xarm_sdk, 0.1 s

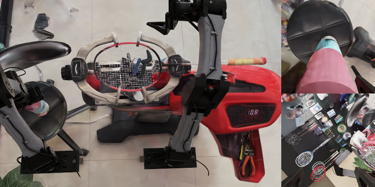R 476 -126 1218, 27 89 -37, -60 -15 -79, 91. L 281 380 753, 11 6 -99, 47 -88 0, 92. Camera -3 2 1932, 26 -12 -96, -3 -99 11
right.set_servo_cartesian([476.1, -125.9, 1218.3, -115.1, 29.5, -29.6])
right.set_gripper_position(837)
left.set_servo_cartesian([280.9, 379.6, 753.2, 179.9, -7.1, 27.9])
left.set_gripper_position(849)

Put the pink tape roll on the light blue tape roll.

right.set_servo_cartesian([476.2, -126.0, 1218.2, -115.1, 29.5, -29.6])
right.set_gripper_position(847)
left.set_servo_cartesian([277.4, 377.6, 773.2, 179.9, -6.9, 27.9])
left.set_gripper_position(850)
